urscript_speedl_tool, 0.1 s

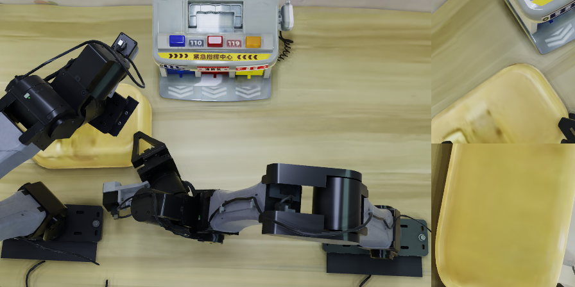R -137 1011 240, -45 39 80, -19 -92 35, 65. L -187 867 301, 8 89 45, 83 19 -53, 78. Camera 1053, 0 97 24, 100 0 0

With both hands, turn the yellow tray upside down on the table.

speedl(in_tool([0.016, 0.008, 0.003, -0.02, 0.07, -0.01]), a=5) # right
rq_move(176) # right
speedl(in_tool([0.000, 0.000, 0.000, 0.00, 0.00, 0.00]), a=5) # left
rq_move(40) # left
